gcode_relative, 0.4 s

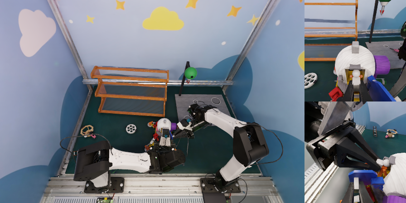R 200 -60 185, -36 87 -34, 92 38 0, 6. L 213 -7 191, 98 -8 -19, -8 -100 2, 10. Camera -138 74 882, 64 -2 -77, 0 -100 2

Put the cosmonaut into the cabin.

T1 G91 G1 X0.0 Y0.0 Z0.0 A0.0 B0.0 C0.0 S0.0
T2 G91 G1 X0.0 Y0.3 Z-0.2 A0.0 B0.0 C0.0 S0.0
